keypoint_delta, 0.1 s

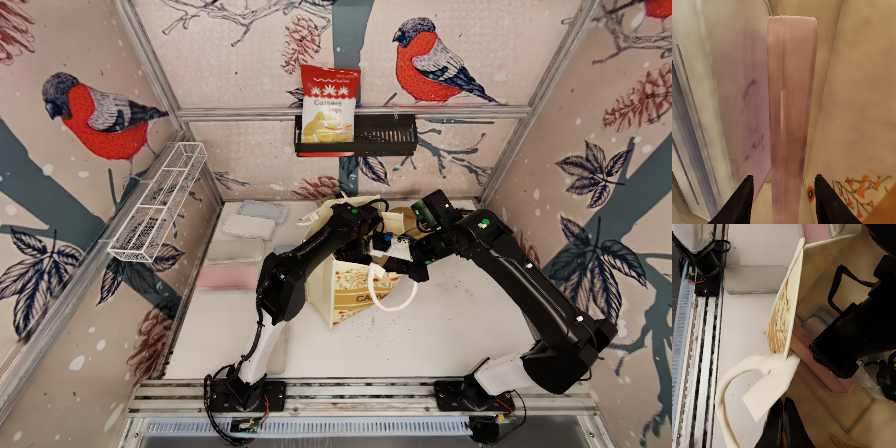R 117 587 343, -64 77 3, 3 -2 100, 4. L 50 763 438, 8 99 -10, 67 -13 -73, 42. Camera 887, -1 77 64, 100 1 0

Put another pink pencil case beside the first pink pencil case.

R500500500500500505500500496 L500501498498500499498500499
